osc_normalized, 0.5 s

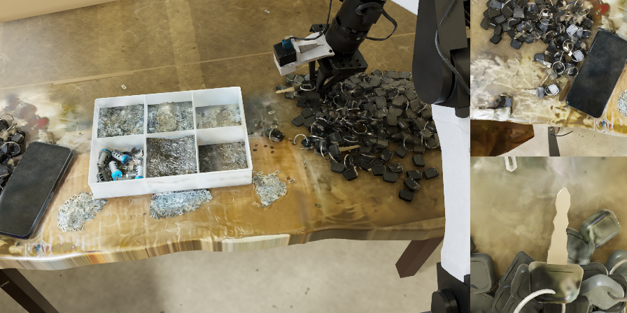R 458 -258 39, 3 26 -97, 99 13 6, 27. L 271 357 316, 46 0 -89, 2 -100 1, 95. Camera -117 -3 706, 55 -10 -83, -18 -98 0

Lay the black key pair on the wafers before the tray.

[-0.005, 0.005, 0.005, -0.001, 0.003, 0.000, 1.00, 0.000, 0.000, 0.000, 0.000, 0.000, 0.000, -1.00]
